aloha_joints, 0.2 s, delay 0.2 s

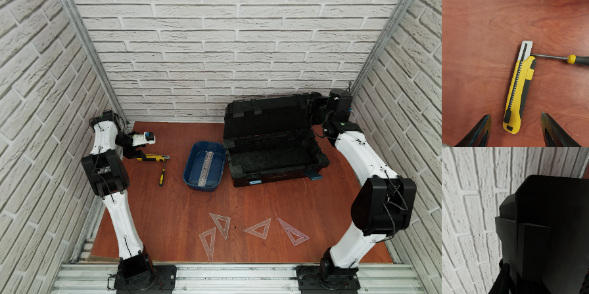R joints 0 100 88 -7 -5 87, 551 -294 311, 94 8 -34, -33 -5 -94, 17. L joints 20 142 131 -74 26 100, 495 410 78, 22 -39 -90, -97 -19 -16, 57. Camera -118 53 878, 62 0 -78, 0 -100 0
[0.357, 2.477, 2.293, -1.293, 0.453, 1.750, 0.65, -0.006, 1.751, 1.541, -0.122, -0.089, 1.519, 0.19]

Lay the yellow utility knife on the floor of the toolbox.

[0.371, 2.491, 2.292, -1.294, 0.524, 1.743, 0.63, -0.006, 1.751, 1.541, -0.122, -0.089, 1.519, 0.13]
